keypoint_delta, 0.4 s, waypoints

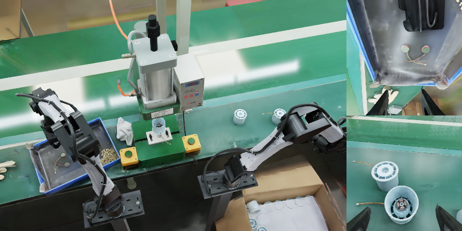R 544 1156 769, -28 43 86, 94 -3 33, 89. L -470 1094 648, -20 97 -14, 53 -1 -85, 42. Camera 1215, 0 82 58, 100 0 0

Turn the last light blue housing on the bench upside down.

R494523513493493498502504500 L500500500497500504502500496
